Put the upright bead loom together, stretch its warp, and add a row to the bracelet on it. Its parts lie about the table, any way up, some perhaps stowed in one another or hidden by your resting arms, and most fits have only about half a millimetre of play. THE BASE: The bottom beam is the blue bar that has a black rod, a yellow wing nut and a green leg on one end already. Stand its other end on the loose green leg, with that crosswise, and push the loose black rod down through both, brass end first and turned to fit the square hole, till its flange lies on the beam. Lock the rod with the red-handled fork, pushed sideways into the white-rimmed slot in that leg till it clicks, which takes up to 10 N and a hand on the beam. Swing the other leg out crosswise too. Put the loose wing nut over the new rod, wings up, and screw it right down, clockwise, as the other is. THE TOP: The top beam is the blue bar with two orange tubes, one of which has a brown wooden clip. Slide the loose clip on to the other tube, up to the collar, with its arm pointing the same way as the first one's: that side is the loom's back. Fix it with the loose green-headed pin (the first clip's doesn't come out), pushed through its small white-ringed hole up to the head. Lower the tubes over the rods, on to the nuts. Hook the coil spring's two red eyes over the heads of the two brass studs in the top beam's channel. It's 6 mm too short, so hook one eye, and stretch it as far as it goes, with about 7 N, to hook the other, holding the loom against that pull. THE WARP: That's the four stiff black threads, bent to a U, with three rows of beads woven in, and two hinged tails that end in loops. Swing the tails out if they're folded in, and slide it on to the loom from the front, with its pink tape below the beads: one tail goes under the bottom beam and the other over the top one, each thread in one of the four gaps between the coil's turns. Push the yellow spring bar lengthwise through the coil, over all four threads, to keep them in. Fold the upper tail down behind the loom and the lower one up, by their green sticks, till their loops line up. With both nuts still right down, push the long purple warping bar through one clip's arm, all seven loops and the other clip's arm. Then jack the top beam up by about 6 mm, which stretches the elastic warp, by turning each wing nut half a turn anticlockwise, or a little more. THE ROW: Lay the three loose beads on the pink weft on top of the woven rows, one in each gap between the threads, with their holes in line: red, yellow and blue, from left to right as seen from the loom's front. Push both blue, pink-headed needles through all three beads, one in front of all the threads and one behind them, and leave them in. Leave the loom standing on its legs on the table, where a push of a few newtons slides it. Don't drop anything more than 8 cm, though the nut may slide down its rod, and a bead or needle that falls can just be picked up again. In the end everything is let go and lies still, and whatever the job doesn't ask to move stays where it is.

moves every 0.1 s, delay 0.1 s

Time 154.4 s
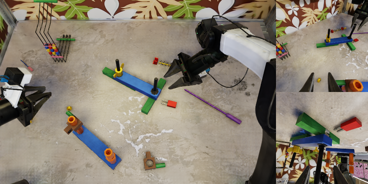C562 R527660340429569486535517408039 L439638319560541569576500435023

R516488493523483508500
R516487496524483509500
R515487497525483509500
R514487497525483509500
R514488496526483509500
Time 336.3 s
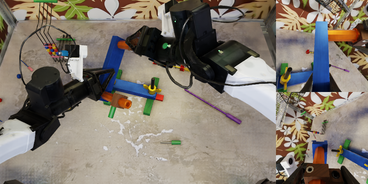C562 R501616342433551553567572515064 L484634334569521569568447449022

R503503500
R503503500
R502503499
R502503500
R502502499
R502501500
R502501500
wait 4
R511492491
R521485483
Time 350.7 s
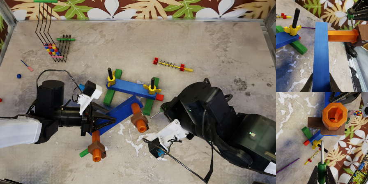C562 R521638308456569558441429538012 L485660308596527508521450416022

R488475507508499506490
R491475508508499506490
R492475508507499507490
R492475507507499507490
R492476507506499506490
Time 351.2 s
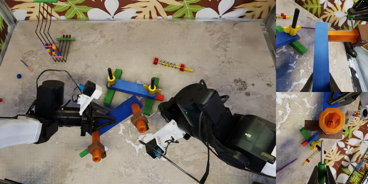C562 R520637308455567559440428536012 L486660308596527507520450416022

R494478506506499506490
R496484504504500504490
R499492502502500502490
R500496500
R501497500
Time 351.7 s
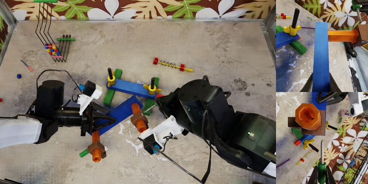C562 R518632310452562562443424532012 L486660308596527507520450416022

hold
hold
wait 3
R500503499500501501490
R500505498
R500507498501502502490
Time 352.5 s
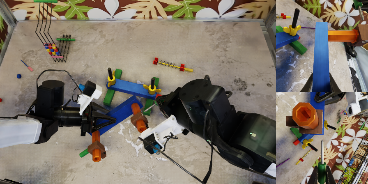C562 R518631310451561562444423532012 L486660308596527507520450416022

R500510498501502502490
R500513497
R500512497
R499509498
R500509498
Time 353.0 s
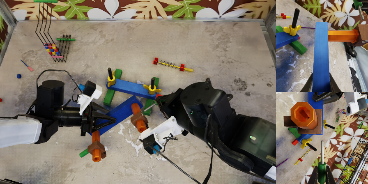C562 R517631310451559564446421530012 L486660308596527507520450416022

R500510497
R500510497
R501509497
R501505499
R500502500
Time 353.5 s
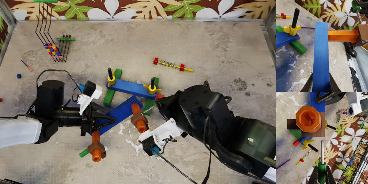C562 R517633309451559564446422531012 L486660308596527507520450416022

hold
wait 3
R499501499
R498502498
R498502498
R498502499
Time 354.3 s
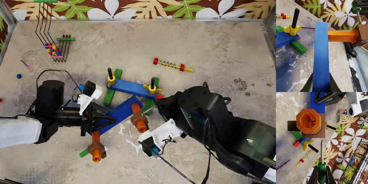C562 R517633309451559564446422531012 L486660308596527507520450416022

R499502500
R500502500
R500503501
R500503501
R500503500
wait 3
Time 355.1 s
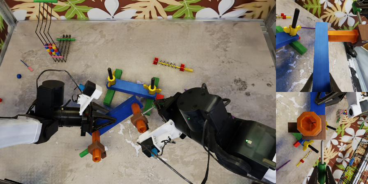C562 R517634309451559564447422532012 L486660308596527507520450416022

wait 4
R497501499
R495502498
R494502498
R494502498
R494502498
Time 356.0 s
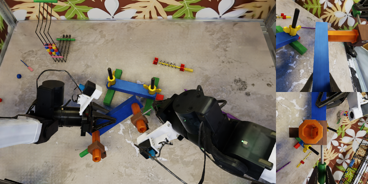C562 R515635308451560564446422532012 L486660308596527507520450416022

R495502498
R495502498
R495502498
R495502498
R495502498
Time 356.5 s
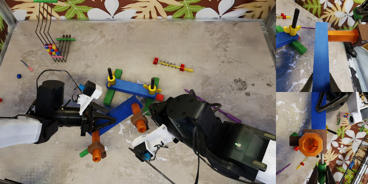C562 R513636307451560564446422531012 L486660308596527507520450416022

R494503497
R494503497
R493503497
R493503497
R494503497
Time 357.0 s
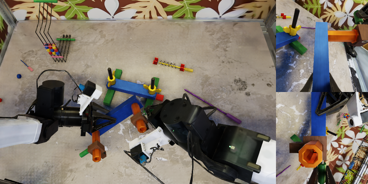C562 R511637305451559564446422531012 L486660308596527507520450416022

R494503498
R493503497
R493503497
R495502498
R496501499
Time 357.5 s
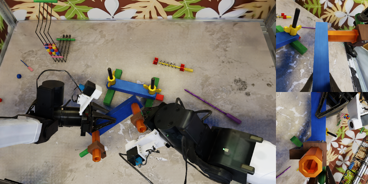C562 R509638305453559565446422531012 L485660308596527508521450416022

R496501499
R496501498
R496501498
R497501498
R497501498
R497501498
R498501499
R500501500500500500490
R500501500500500500514
R500501500500500500513
R500501500500500500511
hold
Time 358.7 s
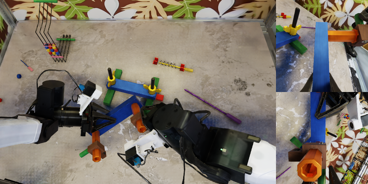C562 R508638305453559565446422532024 L485660308596527507520450416022

R502499500
R502499500
R502499500
R502499500
R502498500
R501498500
R501498500
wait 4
R503498498
R504496496
R505494494
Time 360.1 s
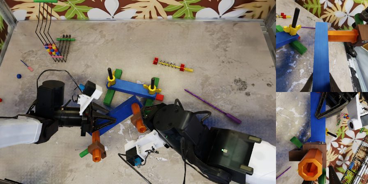C562 R509638305452559566447422532024 L486660308596527507520450416022

R505494492
R505494491
R506493491
R507492491
R508490491
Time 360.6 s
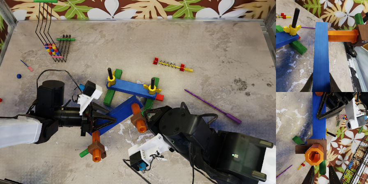C562 R511636301451559564446422531024 L486660308596527507520450416022

R509488491 L499493507508500501490
R509487491 L499487513516500501490
R509484490 L499482518523501502490
R509482489 L498481521526500503490
R511479488501503501500 L496482522527499504490
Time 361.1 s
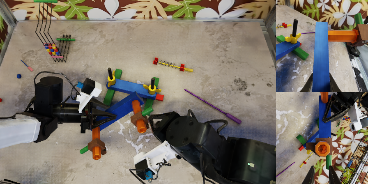C562 R514633296451560564445422531024 L486655310596525509518463409022

R514479486500503500500 L495484521527498504490
R517483491498506501500 L494484522527497505490
R520489497495508503500 L494483523527496506490
R520500508491512505500 L494480525528496506490
R518508516487514507500 L494479525528495506490
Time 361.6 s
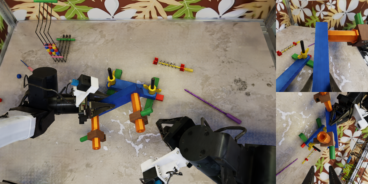C562 R519627292451560564449421534024 L485646316596522515516496401022

R515514521484514510500 L493479524527495507490
R512517520482513512500 L493480523527494507490
R511520517481512514500 L492478523527494507490
R508518515482511516500 L492477523527494507490
R507516515483511517500 L491476523527493507490
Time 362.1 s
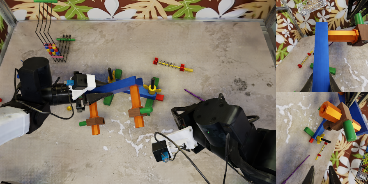C562 R528632301458566563468425558024 L484637321596518522515531406022

R507513515484511518500 L491475523528493508490
R507511515484511519500 L490474522528492508490
R508510515485511520500 L490474522528492508490
R509510514485511520500 L490473521527491508490
R509509513486511521500 L489472521527491508490
